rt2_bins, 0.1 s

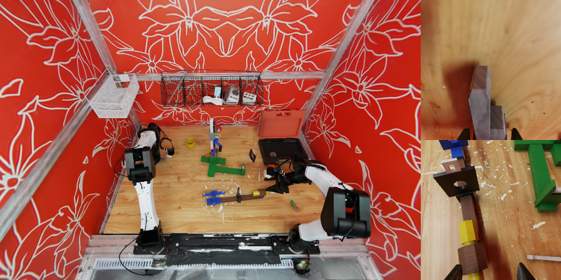R 240 -211 100, 8 73 -68, 99 -13 -2, 48. L 437 412 19, -6 25 -97, -96 -27 -1, 37. Camera -138 59 881, 65 1 -76, 0 -100 -1

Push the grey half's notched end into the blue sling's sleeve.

0 128 128 128 128 128 128 128 127 128 128 128 128 128 156
